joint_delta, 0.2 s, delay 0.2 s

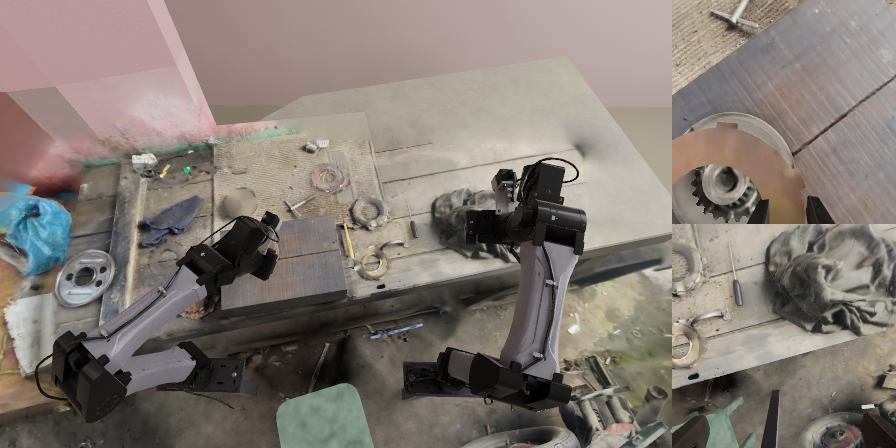R joints -14 76 98 -85 -4 -11, 270 -362 299, 44 -2 -90, -4 -100 0, 92. L joints -37 70 58 -45 -5 -9, 263 140 162, 48 -22 -85, -44 -90 -1, 22. Camera -95 -46 976, 48 2 -87, 2 -100 -1

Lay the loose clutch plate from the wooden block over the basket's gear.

L505484492515495491478
